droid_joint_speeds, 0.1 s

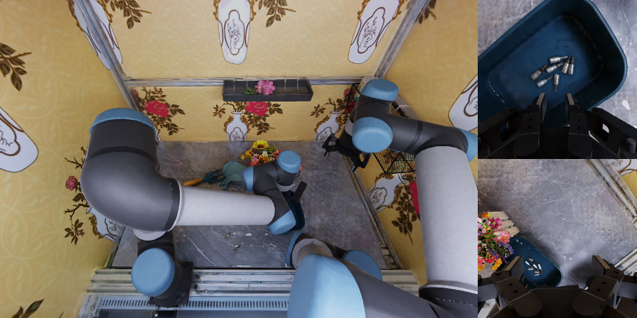R joints -205 -116 116 -89 -91 17, 329 -310 317, -1 -1 -100, -67 -74 1, 85. L joints -251 -79 118 -129 -90 52, 283 -111 104, 0 0 -100, -84 55 0, 26. Camera -120 36 880, 64 2 -77, 1 -100 -2

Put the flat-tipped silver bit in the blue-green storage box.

[0.00, 0.00, 0.00, 0.00, 0.00, 0.00, 0.00, 0.07, -0.08, 0.12, -0.05, 0.00, 0.17, 0.70]
